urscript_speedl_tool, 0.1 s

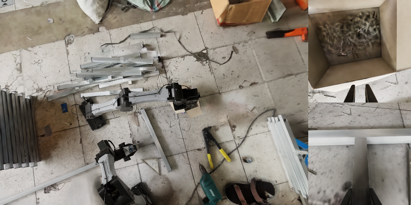R -100 1137 -46, 76 57 31, 38 -1 -92, 25. L 151 1065 205, 20 98 -1, 20 -5 -98, 16. Camera 1169, 0 98 19, 100 0 0

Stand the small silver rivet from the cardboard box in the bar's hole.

speedl(in_tool([0.000, 0.000, 0.000, 0.00, 0.00, 0.00]), a=5) # right
rq_move(255) # right
speedl(in_tool([0.069, -0.005, 0.002, -0.06, 0.27, -0.09]), a=5) # left
rq_move(213) # left
